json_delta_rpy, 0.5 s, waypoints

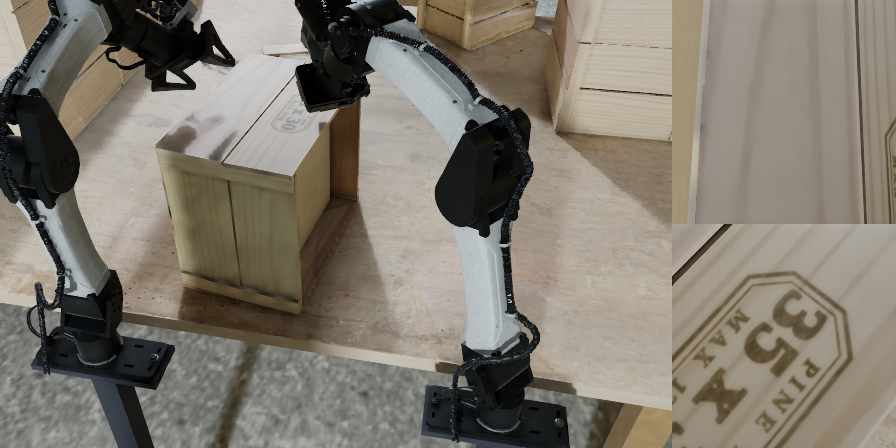R 323 15 327, 52 33 -78, 54 -84 0, 3. L 348 211 351, 52 -54 -67, -11 -81 57, 93. Camera -586 -181 855, 75 14 -64, 19 -98 0

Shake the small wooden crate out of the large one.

{"right": {"position": {"x": -0.4, "y": 2.0, "z": 0.0}, "rotation": {"roll": -0.2, "pitch": -0.1, "yaw": 0.2}, "grip": 0.02}, "left": {"position": {"x": 0.8, "y": 6.3, "z": -14.0}, "rotation": {"roll": -6.9, "pitch": 2.3, "yaw": -1.6}, "grip": 1.00}}
